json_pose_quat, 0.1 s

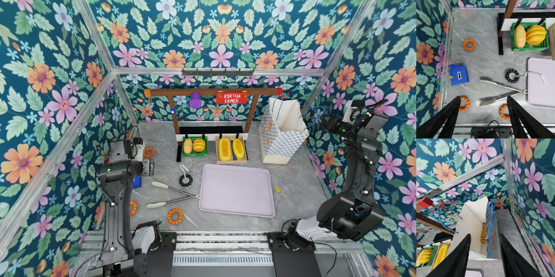R 413 -455 374, 94 7 -34, -6 -93 -37, 50. L 239 339 256, 56 0 -83, 0 -100 0, 74. Camera -127 72 901, 63 -1 -78, 0 -100 1
{"right": {"position": [0.413, -0.455, 0.374], "rotation": [0.137, -0.809, 0.133, -0.556], "gripper": 0.050}, "left": {"position": [0.239, 0.339, 0.256], "rotation": [0.000, -0.955, -0.002, -0.295], "gripper": 0.074}}

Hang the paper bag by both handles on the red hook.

{"right": {"position": [0.414, -0.469, 0.376], "rotation": [0.159, -0.805, 0.140, -0.554]}}
